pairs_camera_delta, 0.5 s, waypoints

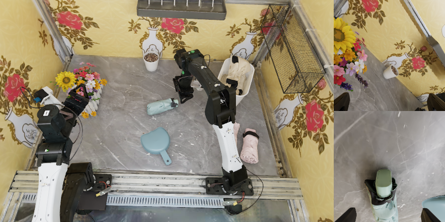R 66 -77 1017, -18 58 80, 26 81 -53, 75. L -333 -64 759, 2 -77 64, 66 -47 -58, 91. Camera 927, 3 -52 -85

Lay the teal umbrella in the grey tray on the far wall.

R: position x=-16 y=-5 z=+17 rotation rx=+4.3 ry=-2.3 rz=+0.5 grip=-1 | L: position x=+0 y=+0 z=+0 grip=-1
